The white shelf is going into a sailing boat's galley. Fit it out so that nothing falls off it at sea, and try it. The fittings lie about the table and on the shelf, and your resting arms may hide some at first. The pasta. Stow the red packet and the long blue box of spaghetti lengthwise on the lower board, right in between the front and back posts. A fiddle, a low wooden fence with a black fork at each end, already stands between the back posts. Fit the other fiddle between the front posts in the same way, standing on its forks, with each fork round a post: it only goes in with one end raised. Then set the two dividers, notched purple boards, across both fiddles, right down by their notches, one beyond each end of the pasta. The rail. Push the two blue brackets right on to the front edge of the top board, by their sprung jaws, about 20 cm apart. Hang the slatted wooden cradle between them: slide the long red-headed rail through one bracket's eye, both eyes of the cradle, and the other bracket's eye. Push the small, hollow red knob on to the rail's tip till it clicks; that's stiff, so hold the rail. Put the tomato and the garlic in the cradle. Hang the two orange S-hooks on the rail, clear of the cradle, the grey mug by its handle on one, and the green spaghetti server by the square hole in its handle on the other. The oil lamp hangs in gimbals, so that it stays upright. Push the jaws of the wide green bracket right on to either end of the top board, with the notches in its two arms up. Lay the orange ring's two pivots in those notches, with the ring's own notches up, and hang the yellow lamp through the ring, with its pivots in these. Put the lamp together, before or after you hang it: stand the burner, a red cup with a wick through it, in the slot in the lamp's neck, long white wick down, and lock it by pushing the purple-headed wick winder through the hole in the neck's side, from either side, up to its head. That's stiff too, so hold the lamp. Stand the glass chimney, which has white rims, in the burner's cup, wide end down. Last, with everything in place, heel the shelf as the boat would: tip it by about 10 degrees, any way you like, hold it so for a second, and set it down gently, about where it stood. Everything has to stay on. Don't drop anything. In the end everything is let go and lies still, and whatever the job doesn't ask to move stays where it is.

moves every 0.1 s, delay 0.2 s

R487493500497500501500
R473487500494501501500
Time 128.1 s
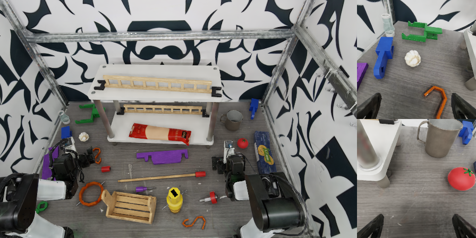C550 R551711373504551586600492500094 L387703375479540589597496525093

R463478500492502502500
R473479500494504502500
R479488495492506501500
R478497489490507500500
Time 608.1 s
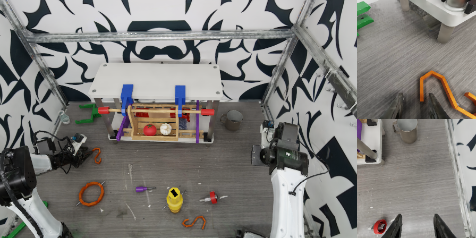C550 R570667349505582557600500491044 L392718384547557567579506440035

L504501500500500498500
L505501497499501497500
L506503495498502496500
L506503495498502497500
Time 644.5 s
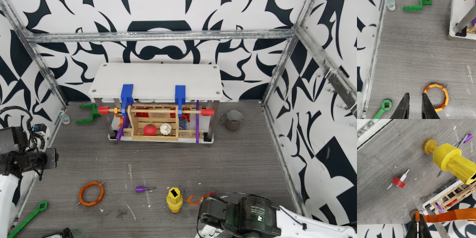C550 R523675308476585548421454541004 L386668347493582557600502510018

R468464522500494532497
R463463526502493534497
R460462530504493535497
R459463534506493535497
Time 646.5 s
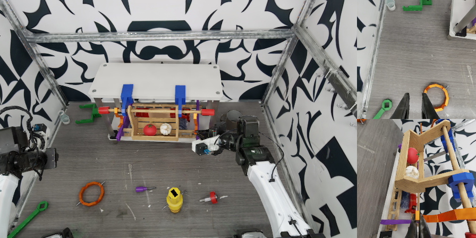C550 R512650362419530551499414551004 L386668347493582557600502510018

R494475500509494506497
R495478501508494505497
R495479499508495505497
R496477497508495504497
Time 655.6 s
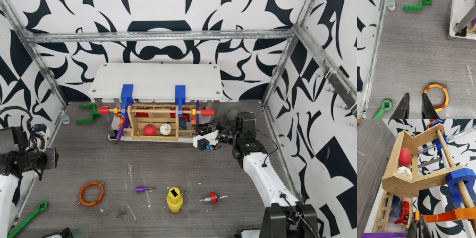C550 R511654369414521546501410545004 L386668347493582557600502510018

R502518504
R502517503
R501512501496500499497
R500506499494500499497
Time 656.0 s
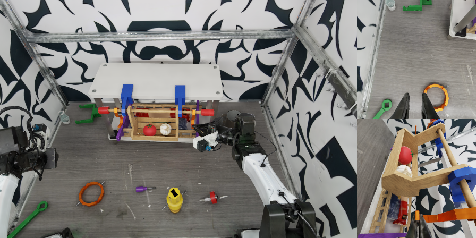C550 R511654370414519547502408540004 L386668347493582557600502510018

R501506499494500499497
R501506499494500499497
R501506499494501499497
R501506499495501499497
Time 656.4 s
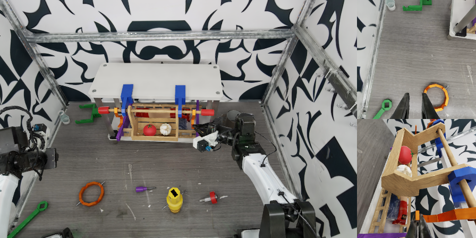C550 R511654370414519547502409541004 L386668347493582557600502510018

R501506499495500499497
R501506499495501499497
R501506499495501499497
R501506499495500499497
R501506499495500499497
R501506499495500499497
R501506499495501499497
R501506499495501499497
R501506499495500499497
R501506499495500499497
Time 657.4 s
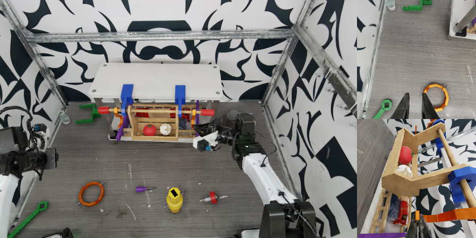C550 R511654370414520546502409541004 L386668347493582557600502510018

R501506500496500499497
R500506500496501499497
R500506500496501499497
R501506500496501499516
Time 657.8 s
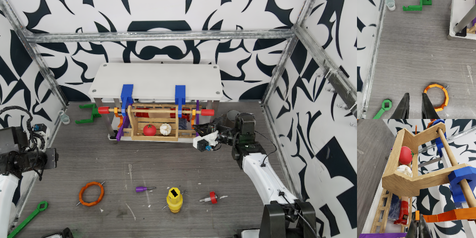C550 R511654370414520546502409542004 L386668347493582557600502510018

R501506500496501499516
R501506500497500499512
R501503501
R500502501
R500502501
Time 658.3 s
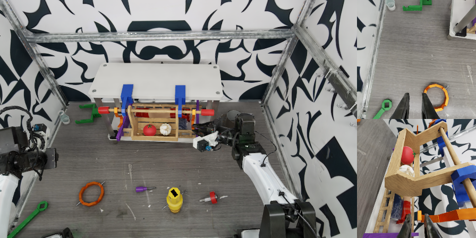C550 R511655369414521546501411545019 L386668347493582557600502510018

R501502502
R501502502
R500502502
R501502502
R501502502
R500502502
R501502502
R501502502
R501502502
R501502502
R500501502
R500501502
R501501502
R501501502
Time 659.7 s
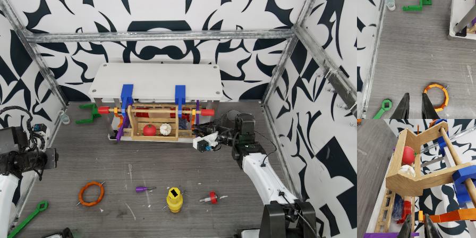C550 R511655369414522545501411545019 L386668347493582557600502510018

R500500502
R511498497
R521496492
R530493487
R530490481502499499500
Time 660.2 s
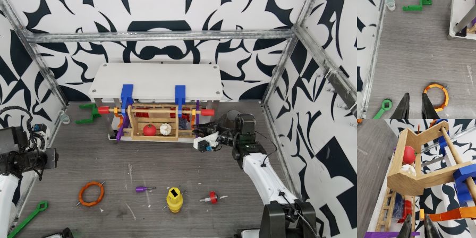C550 R514656369414522546501411546019 L386668347493582557600502510018

R528496488498502501500
R527503497494505502500
R527512509489510505500
R527518517486514506500
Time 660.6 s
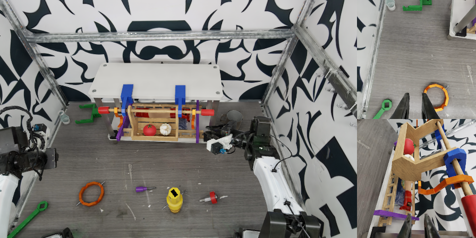C550 R525654366417523550504411546019 L386668347493582557600502510018

R527523523483516508500
R529528527481519508500
R532528530481521508505
R533527531481522508505
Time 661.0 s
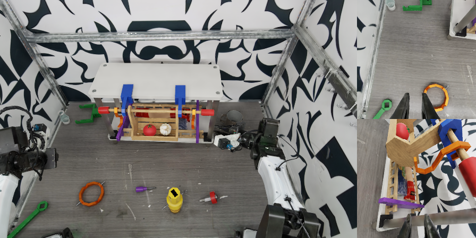C550 R533659371422525558516419556019 L386668347493582557600502510018

R534526532482523507500
R535525532482523507500
R535522533483524507500
R536519535484524507500
